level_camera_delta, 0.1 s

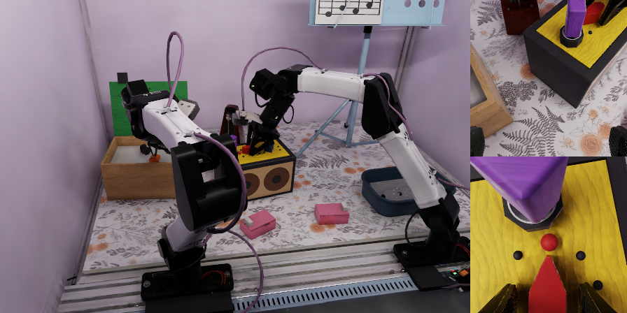R 50 543 940, -48 87 -9, -18 0 98, 34. L -112 455 802, 38 62 68, 88 -1 -48, 71. Camera 688, 0 52 85, 100 -1 0

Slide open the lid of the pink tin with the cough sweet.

R507482500500500500501 L500500500500500500501
